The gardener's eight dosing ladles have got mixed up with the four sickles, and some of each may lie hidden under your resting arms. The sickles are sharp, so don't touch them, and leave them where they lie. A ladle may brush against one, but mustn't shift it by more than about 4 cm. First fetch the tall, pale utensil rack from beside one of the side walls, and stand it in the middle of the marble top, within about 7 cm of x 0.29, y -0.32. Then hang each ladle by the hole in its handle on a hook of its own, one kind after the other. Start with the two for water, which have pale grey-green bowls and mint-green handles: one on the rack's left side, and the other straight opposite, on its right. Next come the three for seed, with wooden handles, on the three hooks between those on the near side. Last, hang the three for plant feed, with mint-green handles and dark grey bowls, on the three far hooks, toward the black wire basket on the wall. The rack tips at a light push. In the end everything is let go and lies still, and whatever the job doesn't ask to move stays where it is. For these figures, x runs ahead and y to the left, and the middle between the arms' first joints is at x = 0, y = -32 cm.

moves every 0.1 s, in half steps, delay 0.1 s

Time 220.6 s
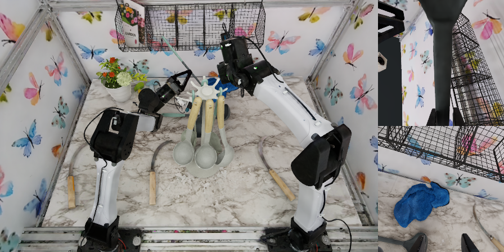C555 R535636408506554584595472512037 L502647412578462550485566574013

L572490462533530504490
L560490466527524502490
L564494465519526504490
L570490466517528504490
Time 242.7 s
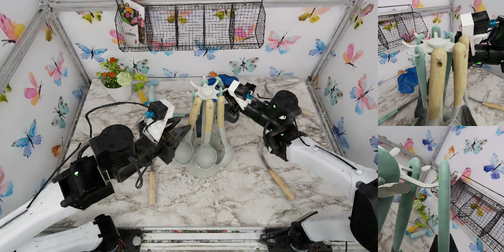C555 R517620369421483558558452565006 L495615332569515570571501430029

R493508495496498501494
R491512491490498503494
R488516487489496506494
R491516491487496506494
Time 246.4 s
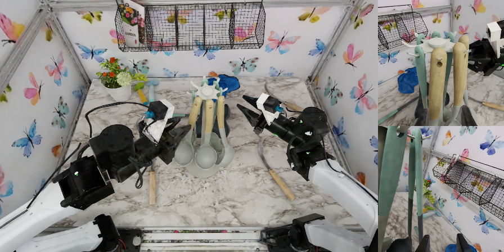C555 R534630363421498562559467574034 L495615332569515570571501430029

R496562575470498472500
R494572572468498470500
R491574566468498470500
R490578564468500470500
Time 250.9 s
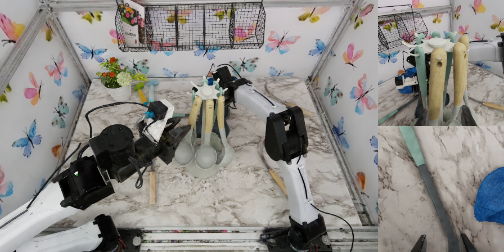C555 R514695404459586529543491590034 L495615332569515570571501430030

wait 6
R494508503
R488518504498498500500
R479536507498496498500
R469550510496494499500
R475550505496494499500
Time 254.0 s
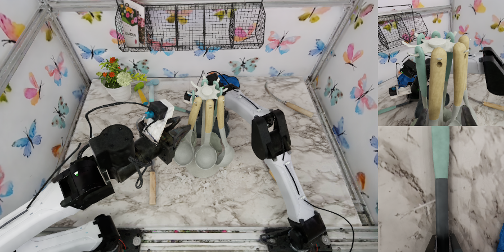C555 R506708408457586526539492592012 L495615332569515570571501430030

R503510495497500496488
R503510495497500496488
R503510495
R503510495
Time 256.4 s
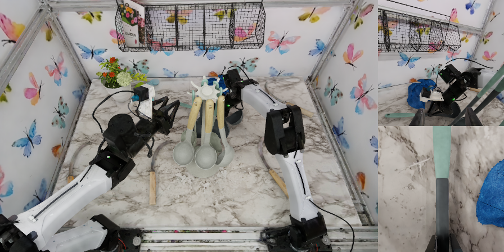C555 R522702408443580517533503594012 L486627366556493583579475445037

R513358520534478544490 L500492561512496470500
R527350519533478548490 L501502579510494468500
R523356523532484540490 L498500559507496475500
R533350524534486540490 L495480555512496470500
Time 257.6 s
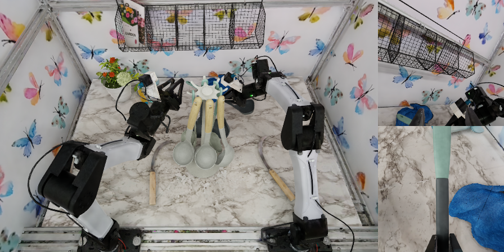C555 R533685413419555518522501598012 L488635391547476585573456448037

R519350509531490536490 L487488550511494476500
R515338510536492540490 L488498560509494475500
R511356507531492534490 L489500550507494481500
R511352507533494534490 L490512544506494483500
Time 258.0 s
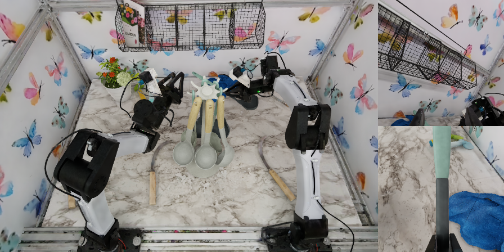C555 R536677415412544519520498598012 L488635400542467585569451447037

R494336501535498534490 L493502541504494487500
R494346499534500528490 L495494535505496489500
R497356496531498522490 L491498523501496494500
R492340501535502523490 L494504531499496494500
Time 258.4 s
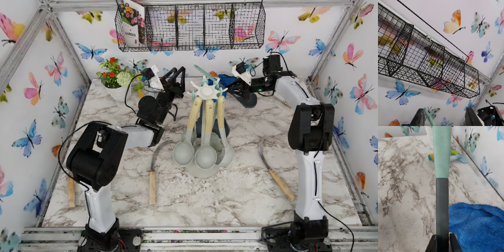C555 R535671417410537524523495597012 L489633404540463584567450446037

R473340492536506527490 L494508529499496496500
R474350487532504524490 L494510527
R479356491533500520490 L490522515494496499500
R473348496539504519490 L490522514494496499500
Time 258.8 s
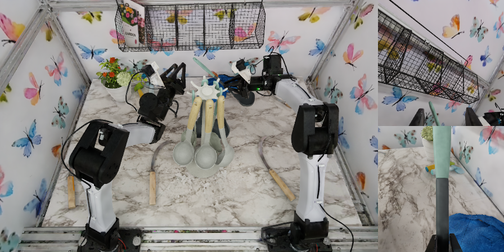C555 R530665416409530528527494596012 L489631406539461584567449445037

R462350487537512523490 L492522513494498499500
R470360484535510519490 L492522513
R455344484539514523490 L493522511
R475352493539512519490 L495516509
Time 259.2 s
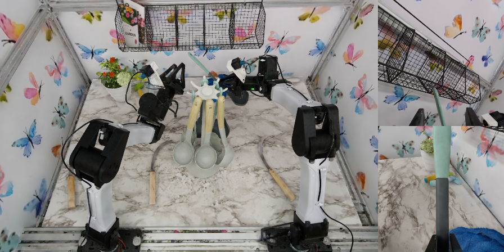C555 R523661414409524533532493594012 L488633407538463585567448447037

R493368495534510516490 L499506504
R477370495537518519490
R458374490535526523490
R449374485535526523490
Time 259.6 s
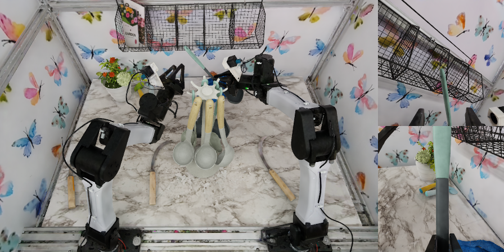C555 R519659414411521541540492591012 L488634407538463585567448447037

R446370487536526525490
R465372495535528523490
R482378498533528524490
R490380499531526522490
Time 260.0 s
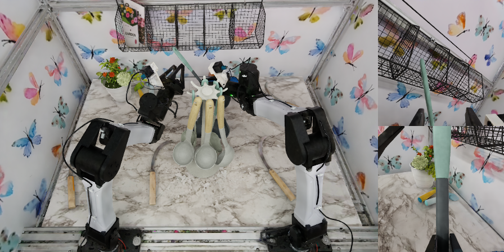C555 R507660412415517550549492587012 L488634407538463585567448447037

R494380499531520520490
R499382496531516518490
R503386495529514518490
R503392494526512517490
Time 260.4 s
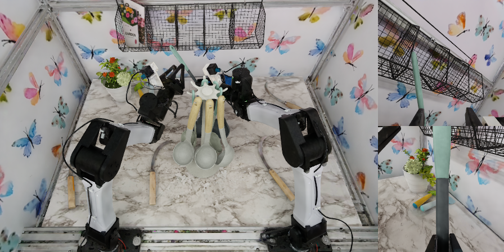C555 R504660412419514557556492582012 L488634407538463585567448447037

R503394492526510517490
R501396490526508517490
R503396490526508517490
R507394493526506515490
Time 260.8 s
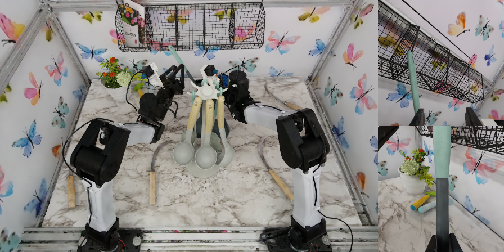C555 R502661412421514559559492580012 L488634407538463585567448447037

R511392494526504515490
R513392494526502515490
R513392494526502515490
R513392494526502515490
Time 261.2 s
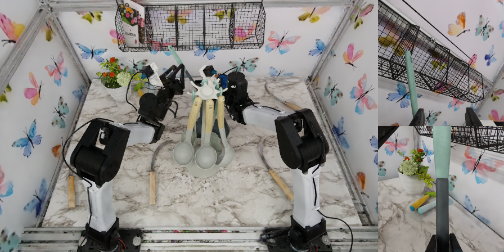C555 R501660412421512560560492580012 L488634407538463585567448447037

R513398492524502513490
R511410492522500511490
R509436495517500508490
R506474499508500503490
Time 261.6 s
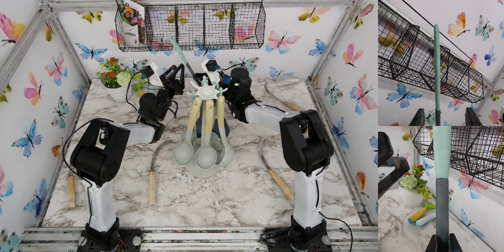C555 R502647411421501561561487578012 L488634407538463585567448447037

R500506502
R498518502
R498518502
R498518502
R498518502
R498516502
R498516502
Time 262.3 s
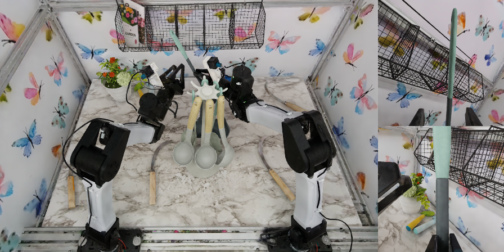C555 R502646411421500561561486578012 L488634407538463585567448447037

R500514502
R500512502
R498510502
R500508502
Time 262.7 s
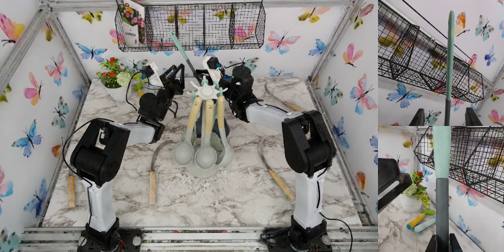C555 R502647411421501561561487578012 L488634407538463585567448447037

R500508502
R500508502
R498506502
R500504502
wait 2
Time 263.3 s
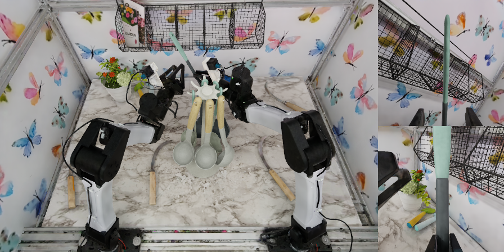C555 R502648411421502561561487578012 L488634407538463585567448447037

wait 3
L507494509504500497500
L513488518506500497500
L518482530507500495500
L520486532507502495500
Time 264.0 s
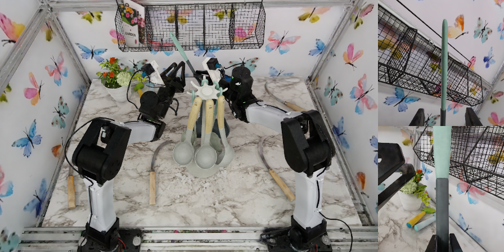C555 R502648411421502561561487578012 L490631411537459583566448445037

L520488530507502495500
L517496520
L514498516504502497500
L512498515504502497500
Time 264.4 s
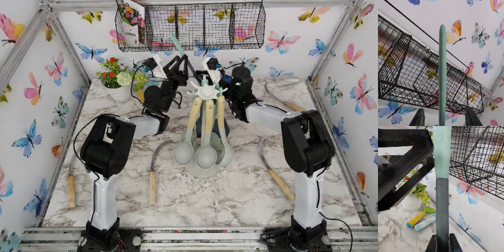C555 R502648411421502561561487578012 L492628414537455582565449443037

L514498514
L512500515504500497500
L509504509
L511502509
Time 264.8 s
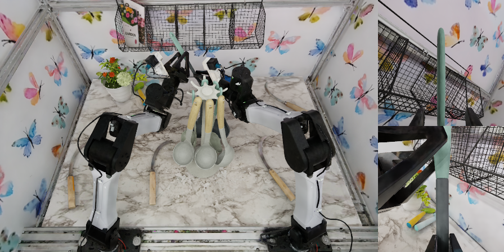C555 R502648411421502561561487578012 L493627417536453581564450442037

L511502509502500498500
L511500509
L509506507502502500491
L508510503500502500491
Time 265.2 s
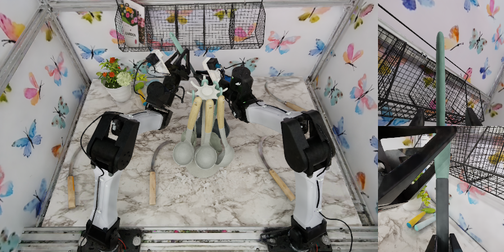C555 R502648411421502561561487578012 L493626418535451580564450441034

L508510501498502500495
L506506499
L506506499
L506506499
L506506499500500500490
L506504499500500500490
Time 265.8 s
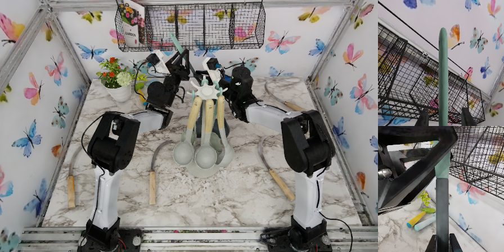C555 R502648411421502561561487578012 L493627418536452580564450442025

L504502497500500500495
hold
L500496498
L500496498
L500496498502500500480
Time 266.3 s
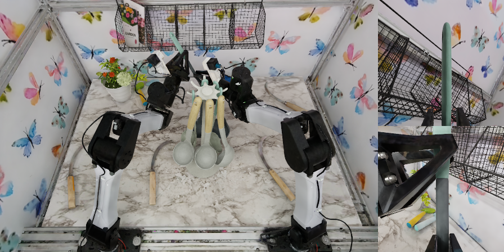C555 R502648411421502561561487578012 L493628419536452580564450442020

L500496498502500500480
L496498501500498500493
L498498500500500500493
L498498500500500500493
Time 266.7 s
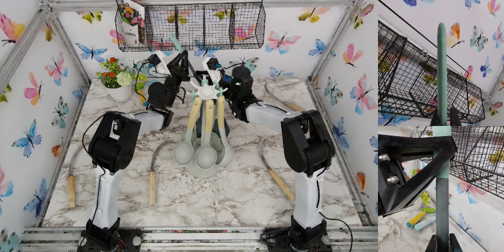C555 R502648411421502561561487579013 L494628418536452580564450441007

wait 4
R500498500500500502518
R500498500500500502518
R500498500500500500516
hold
R500506500
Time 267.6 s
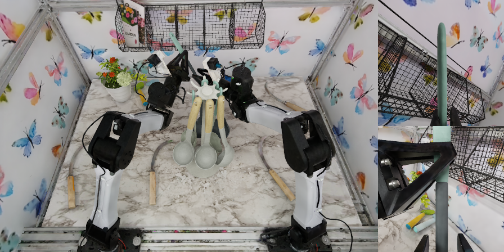C555 R502647411421501561561486578029 L494628418536452580564450441007

R500506500
R500506500
R500506498
R516502488
R533498475
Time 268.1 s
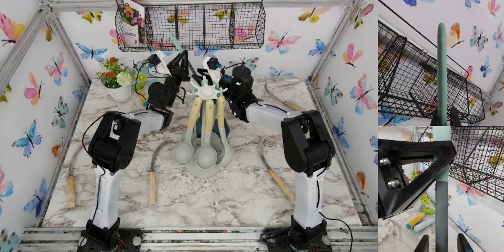C555 R503648411421502561561487578029 L494628418536452580564450441007

R548486455
R560466439500502502500
R551452443
R541440442505500503500 L499494490503500504493
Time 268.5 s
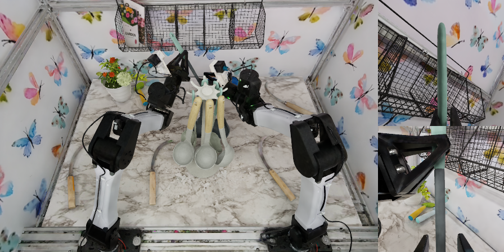C555 R511644404422503563562487577029 L494628418536452580564450442007

R534440441503500504500 L496490482503500508493
R536448435496502503500 L495486475506498511493
R526468450494502503500 L495482476506500511493
R526470450492504501500 L493466465510500517493
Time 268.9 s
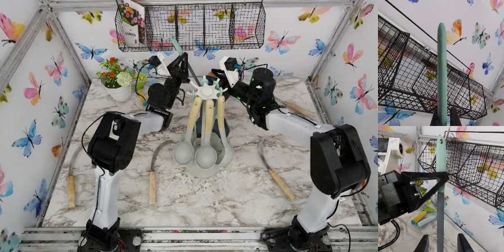C555 R516632396423499563563485577029 L494629417537454581566451442007

R528476450488506502500 L490458455513500520493
R532474439484506500500 L487458447514498526493
R526478454488506502500 L488464459513498520493
R531484449488508502500 L488466459515498524493
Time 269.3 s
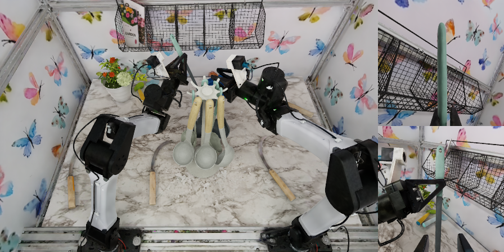C555 R519624387423498564564487576029 L493624411541454579570460440007

R537506443484510498500 L486472459516498528493
R543514432477512497500 L485474452517496534493
R533506449484510498500 L487472461514498526493
R531498447486510502500 L491468461518498526493
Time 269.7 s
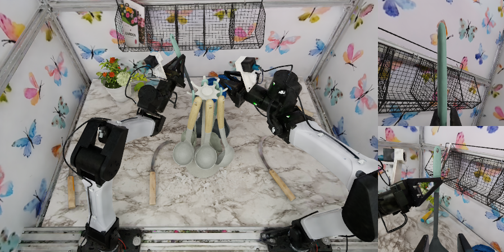C555 R524621378425501566566489575029 L492622406545455577574471439007

R529506444484510500500 L493472461518498528493
R533510431482512500500 L490480457518496532493
R528506450486510500500 L491484467516496526493
R519504443486508500500 L491478461518496526493
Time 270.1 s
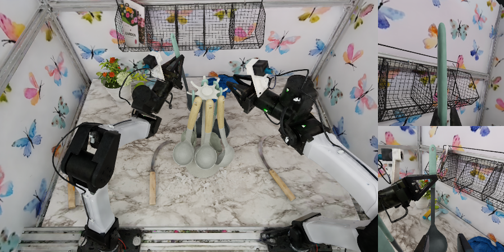C555 R529616369428502569569492572029 L491618401550455574577483438007

R514514440484508500500 L492480453518496528493
R514516423480510499500 L490484443520496532493
R513514444484508500500 L492480455517498524493
R509516444486508498500 L493482448520498526493
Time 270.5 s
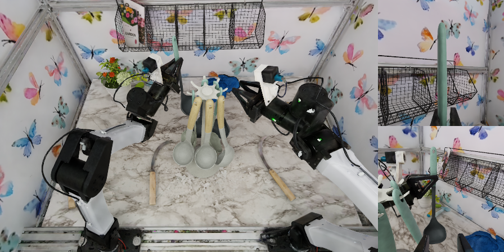C555 R531612357429502570570494571029 L490615394555456571578497438007

R502530443481506496500 L498492442518498528493
R496530426479504495500 L499498430518498532493
R501526445483506496500 L499494446517498524493
R493528448483506494500 L499490436522498527493
